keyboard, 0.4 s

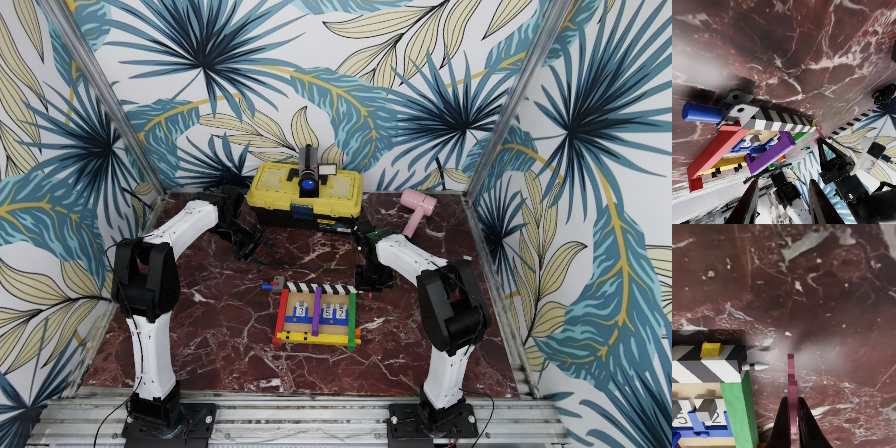R 112 844 424, 0 100 1, 100 0 -5, 4. L -175 782 494, 66 74 -13, 62 -43 66, 35. Camera 898, 1 79 62, 100 -2 0

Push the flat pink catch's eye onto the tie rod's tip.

R> x4 L> a4 f6 s4 i10 e13 j3 x1
